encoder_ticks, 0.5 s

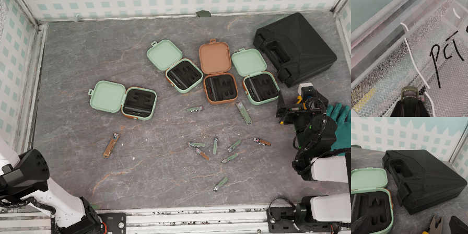R joints -1 86 10 67 2 -10, 353 -317 103, 98 -6 -19, -2 -98 18, 91. L joints 24 106 142 -82 -20 -7, 355 521 392, 46 58 -68, 67 -72 -16, 17. Camera -20 47 880, 37 1 -93, -3 -100 -2
2042,3031,2158,2811,2071,1935,91,2315,3256,3667,1110,1822,1967,17

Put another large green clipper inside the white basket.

2042,3031,2158,2811,2071,1935,91,2323,3251,3660,1127,1805,1953,3
